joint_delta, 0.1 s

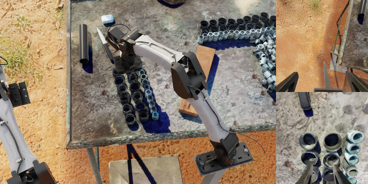R joints 31 135 123 -67 5 32, 437 -59 61, 18 3 -98, -3 -100 -4, 38. L joints 13 78 98 -83 6 10, 281 362 295, 46 1 -89, 3 -100 0, 92. Camera -361 130 1255, 50 -15 -86, -28 -96 0

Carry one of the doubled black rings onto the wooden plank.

R496504507487488493491
